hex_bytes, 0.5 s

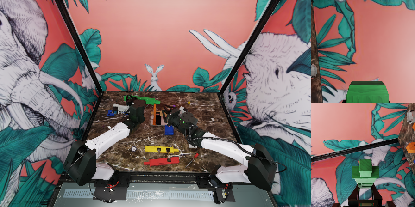R 59 584 449, -57 8 82, -12 98 -18, 44. L -159 580 521, -43 13 89, 10 -98 19, 36. Camera 874, 1 77 64, 100 -1 0

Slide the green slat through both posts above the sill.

7E17FD9C680780E8028DD800800800800800800C61
